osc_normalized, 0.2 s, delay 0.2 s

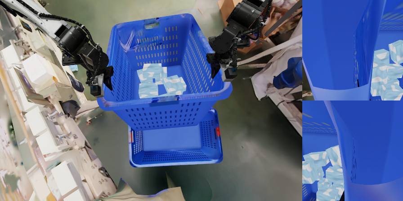R 256 -202 1015, 53 16 -83, 10 -99 -12, 9. L 242 262 1014, 56 -12 -82, -5 -99 11, 10. Camera 460 15 1632, -21 -6 -98, 7 99 -7

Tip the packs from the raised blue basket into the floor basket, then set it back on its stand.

[0.103, 0.004, 0.219, 0.016, -0.158, 0.002, 1.00, 0.095, 0.003, 0.222, 0.006, -0.159, 0.008, 1.00]
